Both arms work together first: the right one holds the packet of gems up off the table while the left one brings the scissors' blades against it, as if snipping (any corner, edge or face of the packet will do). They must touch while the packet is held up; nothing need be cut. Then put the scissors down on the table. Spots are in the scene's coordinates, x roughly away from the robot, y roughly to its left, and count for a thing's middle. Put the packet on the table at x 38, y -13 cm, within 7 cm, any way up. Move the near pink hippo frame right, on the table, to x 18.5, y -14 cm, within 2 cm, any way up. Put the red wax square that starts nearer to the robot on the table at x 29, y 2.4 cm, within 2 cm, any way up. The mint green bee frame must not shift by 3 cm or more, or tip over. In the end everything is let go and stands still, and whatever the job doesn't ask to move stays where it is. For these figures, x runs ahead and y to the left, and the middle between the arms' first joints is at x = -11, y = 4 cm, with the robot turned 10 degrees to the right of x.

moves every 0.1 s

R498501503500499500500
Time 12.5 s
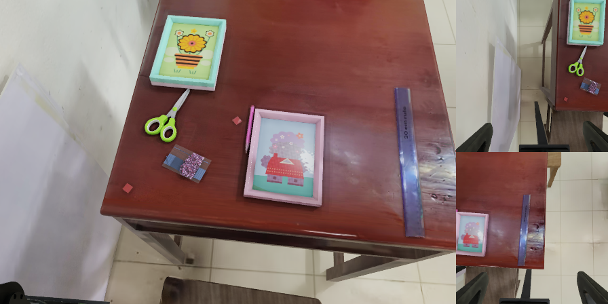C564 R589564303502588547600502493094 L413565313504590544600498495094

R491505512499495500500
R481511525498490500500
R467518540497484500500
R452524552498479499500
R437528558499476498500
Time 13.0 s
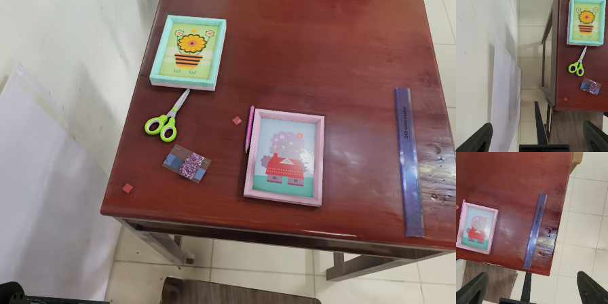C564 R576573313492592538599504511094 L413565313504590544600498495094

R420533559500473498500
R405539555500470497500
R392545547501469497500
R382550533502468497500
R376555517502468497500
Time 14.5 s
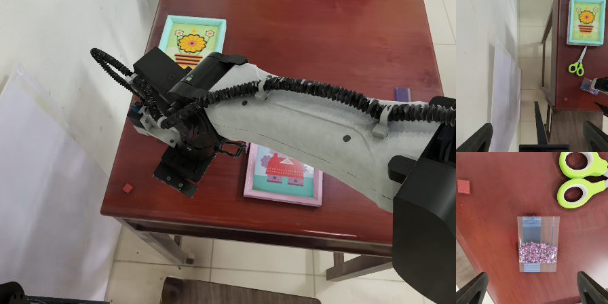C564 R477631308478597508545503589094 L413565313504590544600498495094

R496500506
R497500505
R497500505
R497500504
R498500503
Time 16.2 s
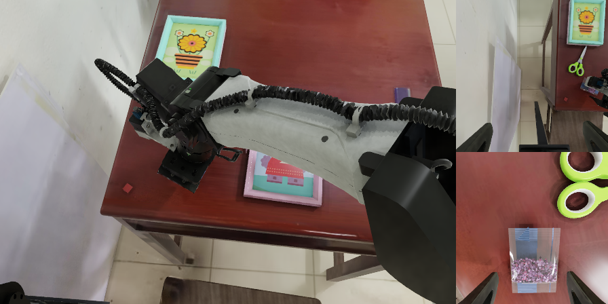C564 R476637310477597510545501589072 L413565313504590544600498495094

R506514498
R506514498
R507516497
R508518496
R509519496
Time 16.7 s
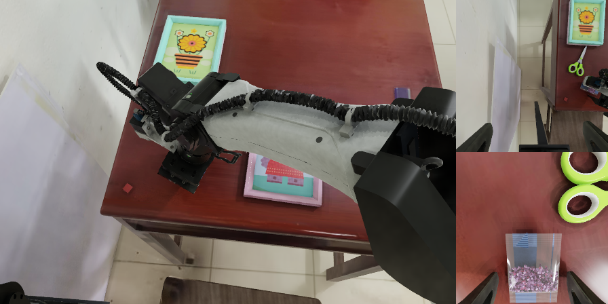C564 R475639311476597511545501589072 L413565313504590544600498495094

R509516496 L506508502499501500500
R508514496 L511515504499502500500
R508514496498501498468 L518523507498504501500
R509514496498501498468 L519522509500504501500
R510514496498501498484 L519520510502504502500
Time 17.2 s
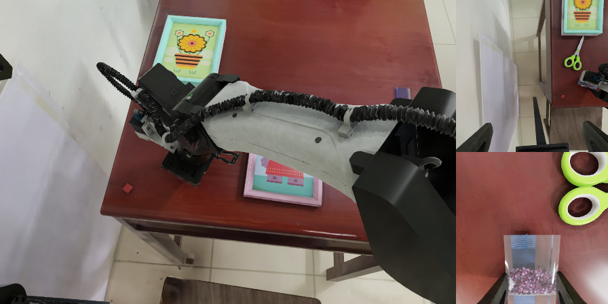C564 R475639311475596511545501590049 L419575315507592538599497488094

R510514495498501497492 L518519511502503502500
R510514495498501497492 L518518511503503502500
R510514495498501497492 L518518512503502502500
R510499495498501497490 L518520512502502502500
R510484495498502498490 L518520513502502501500
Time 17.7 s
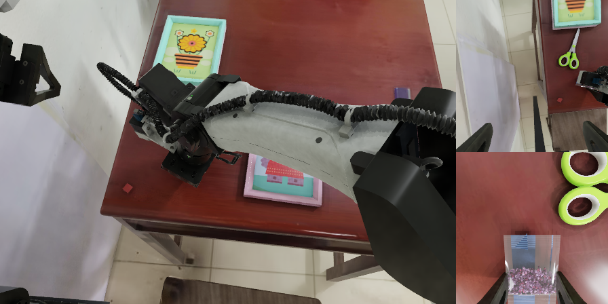C564 R475639311475596512545501590049 L428585317509593535598498480094

R510484495498502498490 L511513511
R510470498500504500490 L511515512501501501495
R511454501501507502490 L513518512500502501495
R511452501501507502490 L512517510
R511446509503509505490 L514520509499502502500
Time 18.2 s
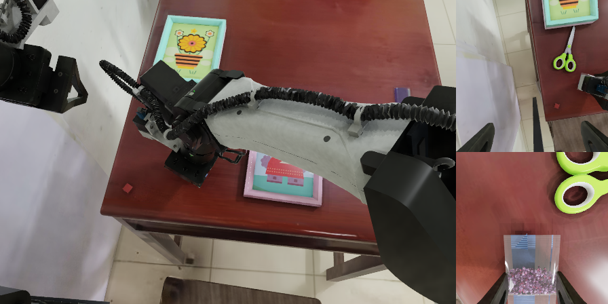C564 R477637310478597511547501588049 L433592320510594533597499476090

R511444517505510507490 L515521511500502502500
R515450525506511509490 L519526511499503502500
R518456531506512509490 L519529512499503502500
R519461533506511509490 L519529513499503502500
R517466533506511509490 L520527513499504501500
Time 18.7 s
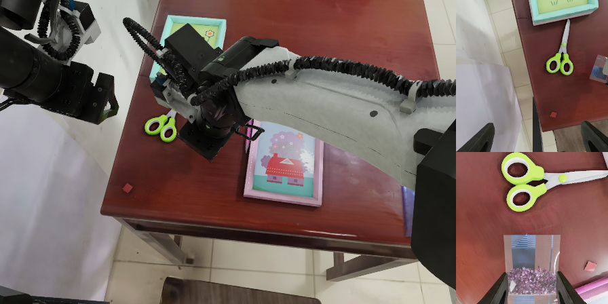C564 R484630321475595518557500582049 L441603322510595529595499469090

R515466533507510510490 L520527514499504501500
R513465533508509511490 L520528513499504501500
R512464534508509512490 L520529512499504501500
R513464534508509512490 L521529511499504501500
R512464534508509512490 L521529511499504501500
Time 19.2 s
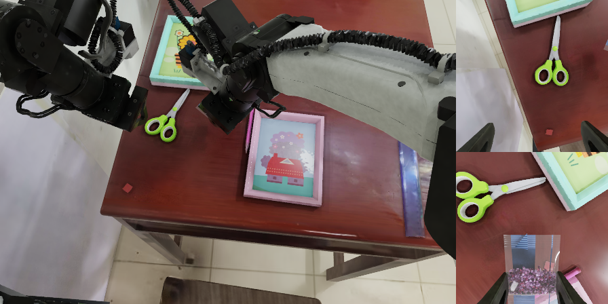C564 R492628334473593526566499575049 L449615326511596525592499462090

R511464533508508512490 L520529511499504501500
R504465523507505511490 L513520508
R497467513506503510490 L512519507499502501500
R491468505505501509490 L511517506
R490468503504500509490 L513519506499502501500
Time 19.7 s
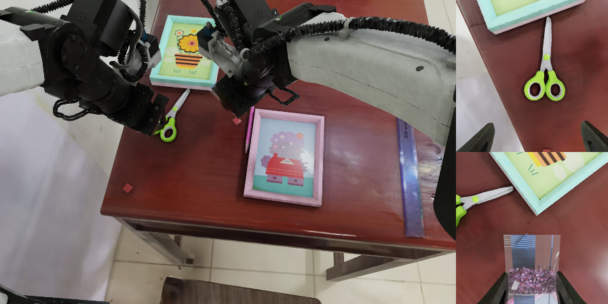C564 R497627341472591531570498571049 L455623328512597523590499457090

R490469502504500508490 L509514504
R490469501504500508490 L507512504499501501500
R491470501504500508490 L506511503
R493473503504500506490 L506512503
R496484502502500504490 L506512502499501501500
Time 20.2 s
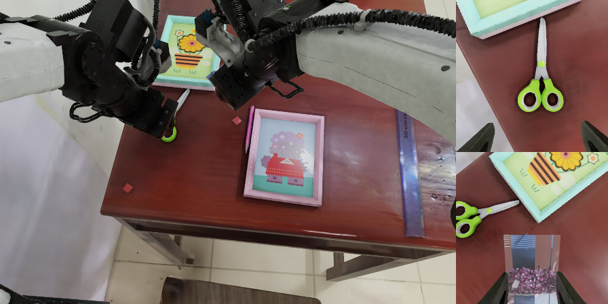C564 R495620341466588534571500571049 L457627329512597522590499456090

R498497501 L506511502
R500505500 L505511502499501502500
R500505499 L505512501
R500505499 L504509500
R501505500 L502506501
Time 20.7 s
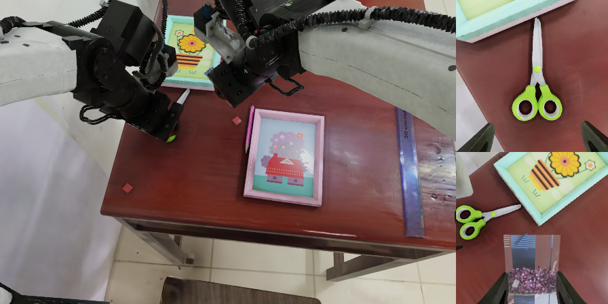C564 R494618341465587534571501571049 L459630330512597521589499454090

R501505500 L501504500
R501505500 L500504500
R501506499 L500504500
R502507499 L499504499
R502507498 L500503499
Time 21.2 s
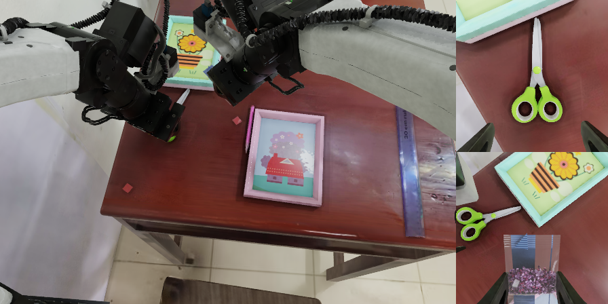C564 R494618342465587535571501571049 L459631330511597521589500454090

R502507498
R501507498
R502507498
R502507498
R502507499
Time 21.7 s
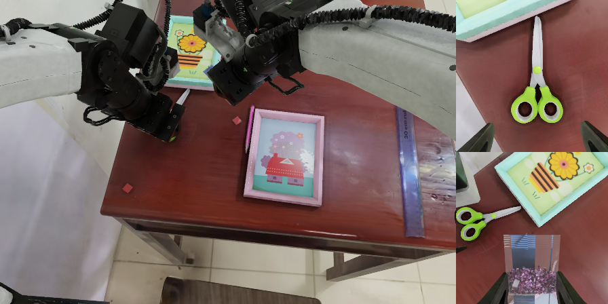C564 R494618342465587535571501571049 L459631330511597521589500455090

R502507498
R502505498
R501503498
R501502499
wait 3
L500507499
L500513497
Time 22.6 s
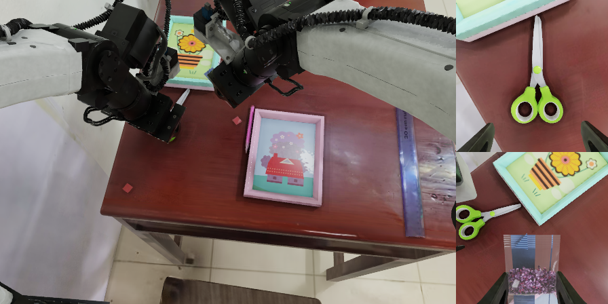C564 R494619341465588534571501571049 L459632330511597521589500455090

L500515496
L500517497
L500517498
L500516499
L500514499
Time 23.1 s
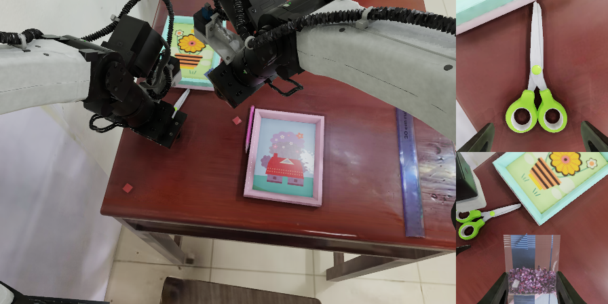C564 R494619341465588534571501571049 L459637329510597520589500455090

L500511499
L500511500
L500513499
L500513498
L499510498
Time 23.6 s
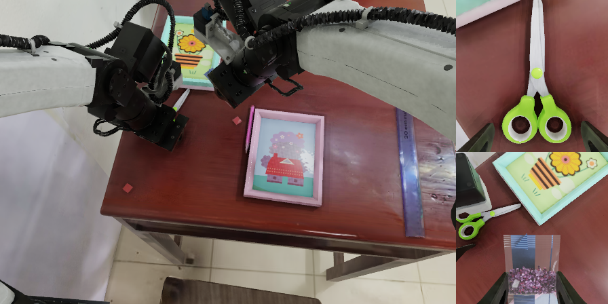C564 R494619341465588534571501571049 L459639329510597520589500455090

L500507498
L500506498
L500506498
L500506498
L500506498
L500506498
L499506497
L499506497
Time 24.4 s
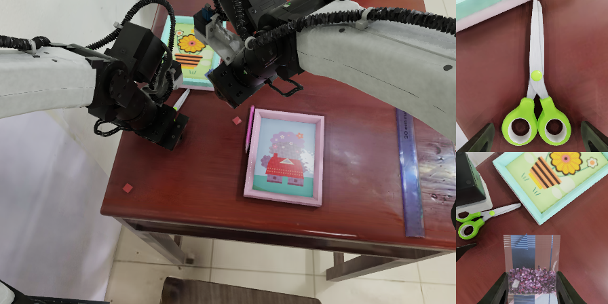C564 R494619341465588533571501571049 L460639330511597522589500455090

L498506496
L498506496
L498506496
L498506496
L498506496
